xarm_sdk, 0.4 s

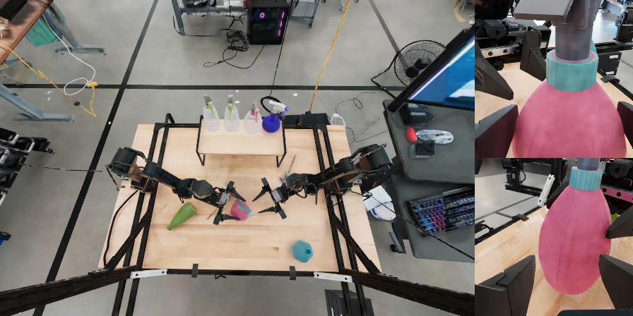R -108 -72 130, -42 88 -23, 89 45 9, 47. L -125 0 142, -32 -93 -20, -95 32 4, 72. Camera -253 8 928, 42 1 -91, 1 -100 0
right.set_servo_cartesian([-108.5, -71.6, 130.0, 159.0, -75.8, 137.2])
right.set_gripper_position(498)
left.set_servo_cartesian([-125.4, 0.2, 141.8, 168.8, -78.5, -97.5])
left.set_gripper_position(769)

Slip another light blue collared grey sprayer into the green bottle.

right.set_servo_cartesian([-69.9, -134.1, 107.9, 148.6, -44.5, 144.2])
right.set_gripper_position(510)
left.set_servo_cartesian([-35.4, -1.0, 220.0, 156.0, -76.8, -50.8])
left.set_gripper_position(330)
